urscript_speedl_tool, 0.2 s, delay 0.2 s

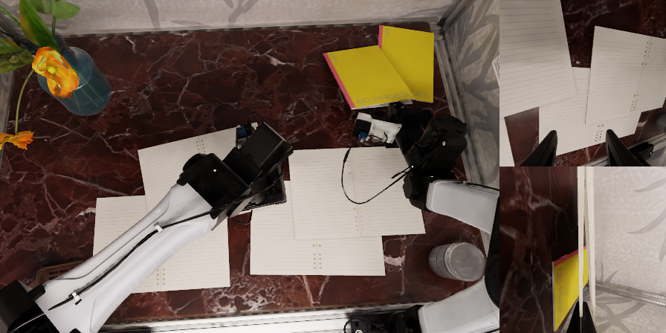R 339 679 345, -8 37 93, 2 -93 37, 2. L 48 634 134, 37 92 15, 91 -39 14, 48. Camera 758, 2 96 28, 100 -2 0

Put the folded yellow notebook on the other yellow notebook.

speedl(in_tool([-0.074, -0.059, 0.045, 0.00, -0.19, 0.04]), a=5) # right
rq_move(255) # right
speedl(in_tool([0.029, 0.087, 0.129, 0.12, -0.09, 0.16]), a=5) # left
rq_move(146) # left
